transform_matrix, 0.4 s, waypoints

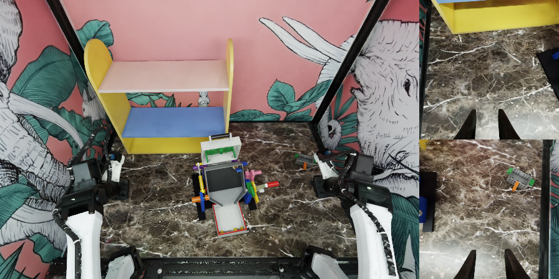R 238 -340 220, 59 3 -81, 14 -99 6, 31. L 237 336 223, 64 -6 -77, -10 -99 0, 24. Camera -112 36 878, 64 0 -77, -1 -100 0
right matrix: 0.798 0.138 0.586 0.238 0.149 -0.988 0.030 -0.340 0.584 0.064 -0.810 0.220; gripper: 0.031
left matrix: 0.762 -0.100 0.639 0.237 -0.079 -0.995 -0.061 0.336 0.642 -0.004 -0.767 0.223; gripper: 0.024

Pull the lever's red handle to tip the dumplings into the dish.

right matrix: 0.769 0.018 0.640 0.238 0.022 -1.000 0.001 -0.353 0.639 0.013 -0.769 0.222; gripper: 0.032
left matrix: 0.762 -0.102 0.639 0.238 -0.081 -0.995 -0.062 0.335 0.642 -0.004 -0.766 0.223
